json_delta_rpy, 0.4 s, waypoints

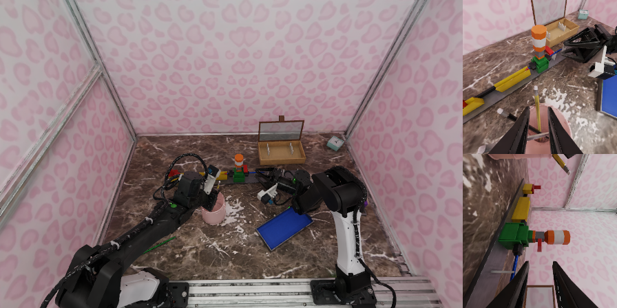R 421 -57 93, 47 88 1, 0 -1 100, 38. L 315 122 148, 64 -45 -62, -57 -82 0, 29. Camera -117 58 883, 63 0 -77, -1 -100 -1

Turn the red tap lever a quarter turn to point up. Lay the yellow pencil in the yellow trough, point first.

{"right": {"position": {"x": 19.7, "y": 43.1, "z": -3.0}, "rotation": {"roll": -0.6, "pitch": 1.0, "yaw": -0.7}, "grip": 0.40}, "left": {"position": {"x": 17.9, "y": -11.0, "z": -16.5}, "rotation": {"roll": -0.4, "pitch": -0.4, "yaw": 0.0}, "grip": 0.30}}
